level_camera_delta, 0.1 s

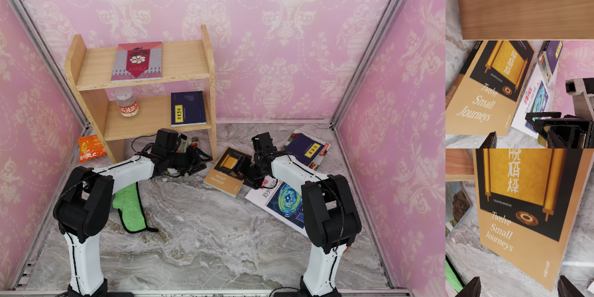R 61 803 520, -50 82 28, 75 57 -32, 61. L -57 769 560, 79 52 31, 52 -85 12, 44. Camera 877, 0 78 63, 100 0 0

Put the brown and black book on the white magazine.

R508490516504479500499 L509490500496475503501
